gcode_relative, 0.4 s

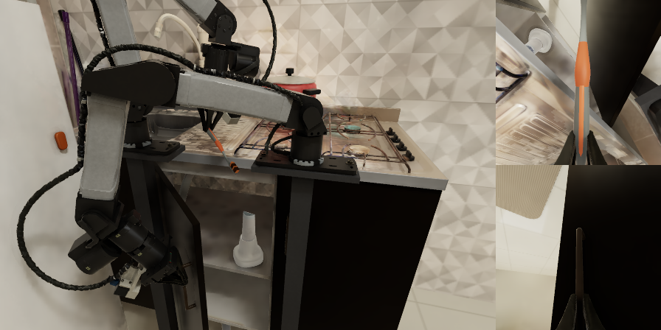R -137 36 230, 25 -48 -84, 89 46 0, 8. L 106 58 510, -5 17 -98, -81 57 14, 12. Camera -536 -221 703, 89 24 -40, 26 -97 0

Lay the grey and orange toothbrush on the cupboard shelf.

T1 G91 G1 X0.0 Y0.0 Z0.0 A0.0 B0.0 C0.0 S1.8
T2 G91 G1 X-29.2 Y-21.6 Z-42.6 A-3.5 B0.8 C-5.8 S0.0
